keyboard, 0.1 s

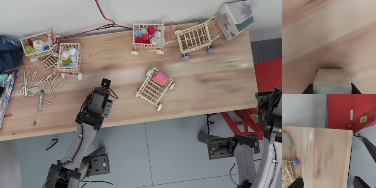R 448 1247 61, 19 91 35, 19 32 -93, 68. L -154 1432 79, 2 93 37, 94 11 -32, 46. Camera 1474, 1 100 7, 100 -1 0

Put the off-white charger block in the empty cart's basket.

L> x5
